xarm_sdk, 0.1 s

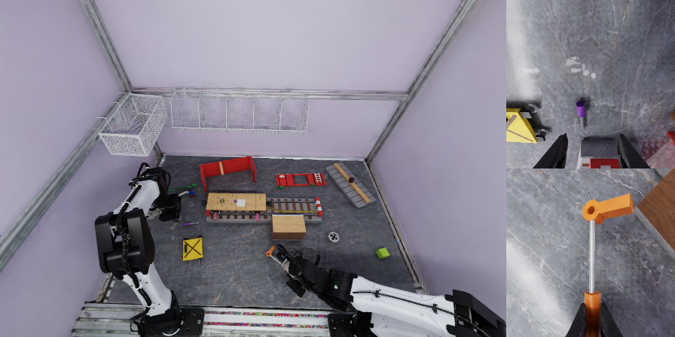R 156 -81 51, 42 36 -83, 77 -62 12, 13. L 349 360 69, 8 -15 -99, 98 17 5, 43. Camera -51 50 859, 64 1 -77, 3 -100 1
right.set_servo_cartesian([155.7, -80.6, 50.7, 171.7, -33.0, 55.6])
right.set_gripper_position(118)
left.set_servo_cartesian([349.3, 359.9, 69.3, 176.8, 9.1, 99.4])
left.set_gripper_position(397)

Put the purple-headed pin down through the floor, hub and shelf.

right.set_servo_cartesian([155.8, -80.6, 50.7, 171.6, -33.0, 55.6])
right.set_gripper_position(0)
left.set_servo_cartesian([339.0, 355.9, 63.8, 180.0, 9.7, 100.4])
left.set_gripper_position(392)
